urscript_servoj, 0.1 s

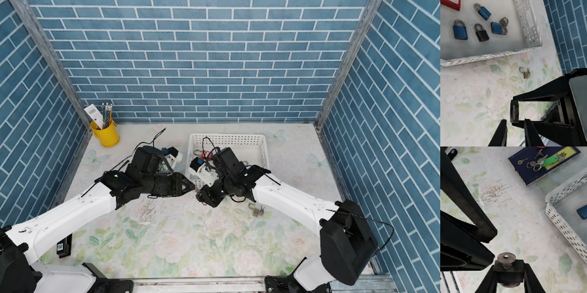R joints 41 85 63 -31 -19 -4, 256 -7 163, 20 61 -76, 81 -55 -23, 31. L joints -35 77 57 -25 24 -36, 264 34 199, 30 -70 -65, -28 -71 64, 20. Camera -130 -51 868, 64 -2 -77, -1 -100 1
servoj([0.7107, 1.4917, 1.1012, -0.5407, -0.3292, -0.0770]) # right
rq_move(169) # right
servoj([-0.6171, 1.3476, 1.0026, -0.4370, 0.4126, -0.6306]) # left
rq_move(200) # left

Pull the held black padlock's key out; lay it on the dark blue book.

rq_move(255) # right
servoj([-0.6315, 1.4010, 0.9644, -0.3540, 0.4228, -0.6642]) # left
rq_move(199) # left
